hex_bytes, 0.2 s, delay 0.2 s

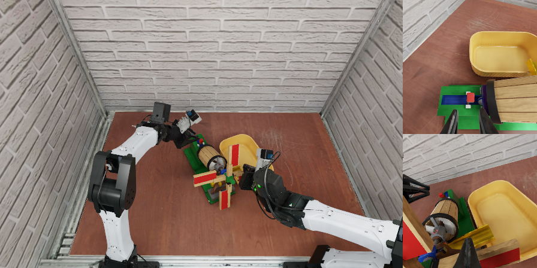R 159 709 430, -26 40 88, 93 36 11, 0. L -26 736 591, 72 60 35, 43 1 -90, 23. Camera 901, 0 77 63, 100 0 0

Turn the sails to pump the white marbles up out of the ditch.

8077F580381780E80AFFF801806800800800800C1E
